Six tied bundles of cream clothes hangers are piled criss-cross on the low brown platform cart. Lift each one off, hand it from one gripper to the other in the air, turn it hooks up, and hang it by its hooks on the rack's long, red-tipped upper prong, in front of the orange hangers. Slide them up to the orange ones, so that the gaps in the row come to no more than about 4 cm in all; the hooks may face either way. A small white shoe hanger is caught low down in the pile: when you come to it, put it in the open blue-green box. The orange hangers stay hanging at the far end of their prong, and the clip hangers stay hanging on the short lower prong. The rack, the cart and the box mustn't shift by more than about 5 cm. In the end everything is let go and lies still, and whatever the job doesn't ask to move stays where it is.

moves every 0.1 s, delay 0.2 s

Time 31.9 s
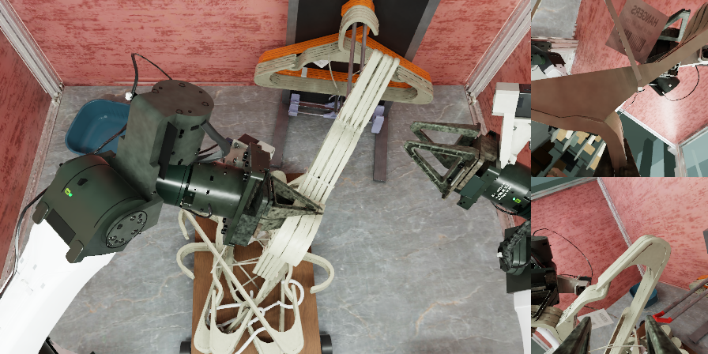C564 R545612320414493551542545578051 L515611293594531488533418546007

R499514499493498501500 L497468494511503488494
R499515499493498500500 L497468494511503488494
R499516500492498500500 L497468495511503488494
R499517500492498500500 L497468494511503489494
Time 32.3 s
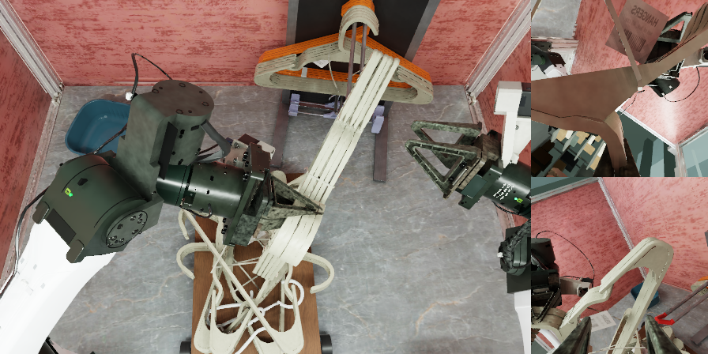C564 R545611320414493550542545579051 L515611293594531488533418546007

R499517500492498500500 L496469495510503489494
R499517500492498500500 L496470495510502490494
R499517500492498500500 L496470495510502490494
R499517500492498500500 L497471495510502490494
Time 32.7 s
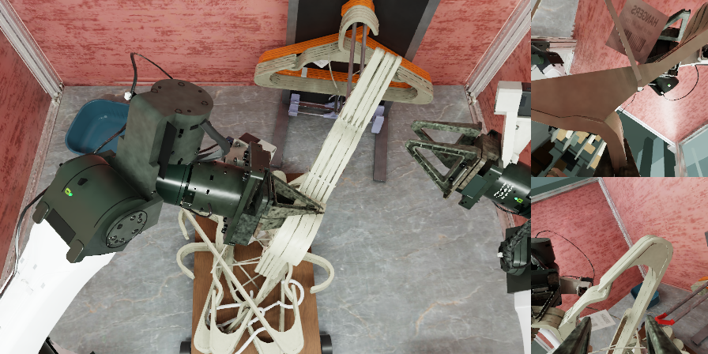C564 R545611320414493550542545579051 L515610293595530488532417546007

R499516500492498500500 L497471495510502490494
R499514500494498500500 L497471495510502490494
R500512500495499500500 L497471495510502490494
R500510501496499500500 L497471495510502490494
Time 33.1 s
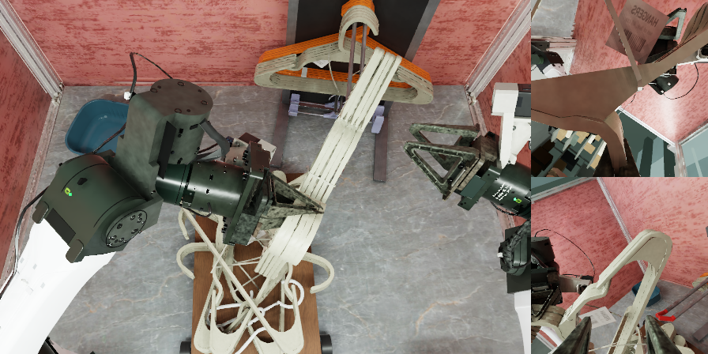C564 R545613320413494549541548577051 L515610293595530488532417546007

R500509501496500500500 L496472495510502490494
R500509501497500500500 L496475495509502491494
R500508501497500500500 L497482496507501494494
R500508501 L499488498505501496494
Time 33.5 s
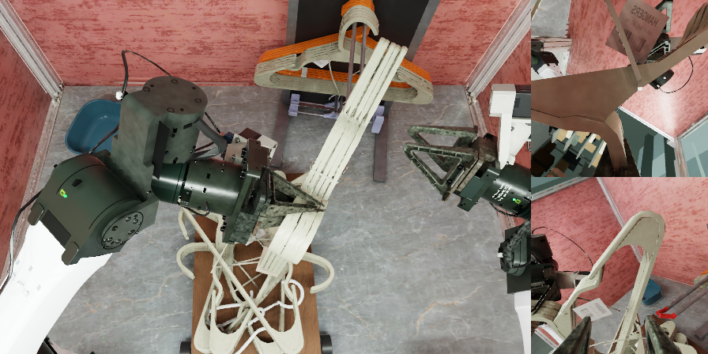C564 R545613320413495549541549577051 L514606292596526488528413541007

R500508501 L500493500504500497494
R500508501 L501495501503500498494
R500508501497500501500 L501496501503500498494
R500508501497500501500 L501496501503500498494
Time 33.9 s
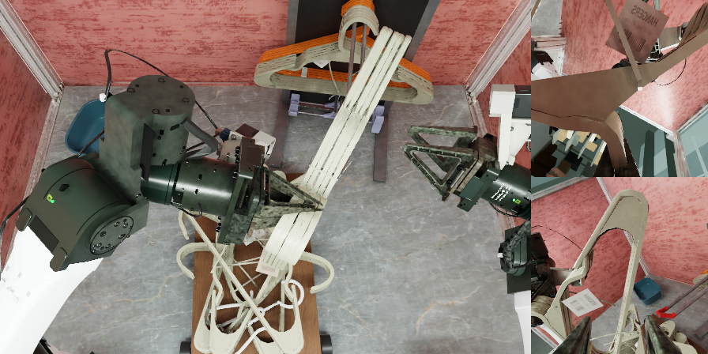C564 R545613320413495549541549577051 L514604292596524488527412540007

R500507502 L501496501503500498494
R500505502 L501496501503500498494
R500504502 L501496501503500498494
R501504502 L501496501503500498494
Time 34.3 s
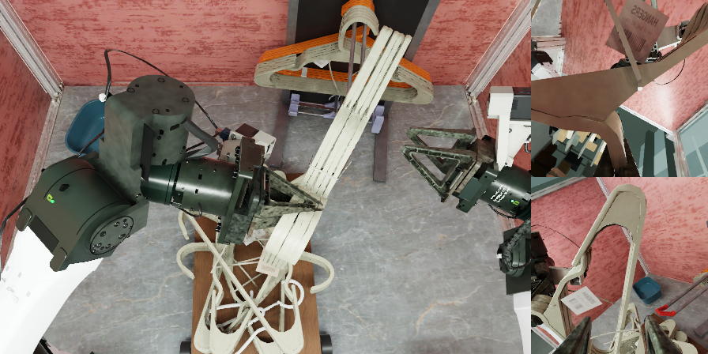C564 R545614320413495549541549577051 L514604292596524488527412540007

R501504502 L501496501
R501504502 L500498501
R501504502
R501504502
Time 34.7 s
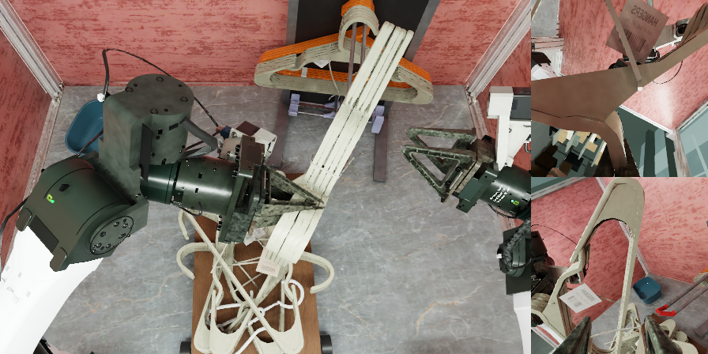C564 R545614320413495549541549577051 L514603292597523488525411538007

R501504501
R500503501
hold
hold
